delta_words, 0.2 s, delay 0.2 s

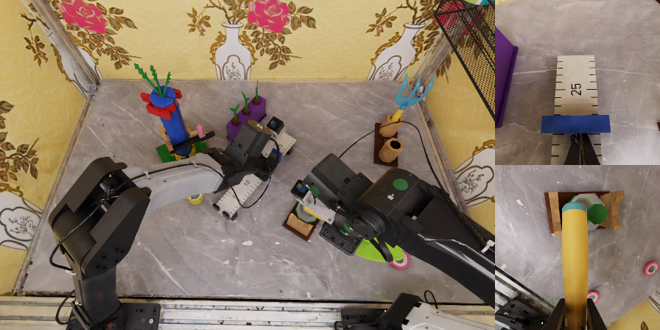R 179 560 170, 10 97 22, 59 -23 77, 19. L 44 654 390, 45 71 54, 77 0 -64, 0. Camera 726, -2 87 49, 100 2 0

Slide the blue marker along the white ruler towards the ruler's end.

R right 51 up 36 away 16 tipnear 5 ccw 7 tipright 14 close 19 L right 13 down 4 away 19 tipnear 1 tipleft 1
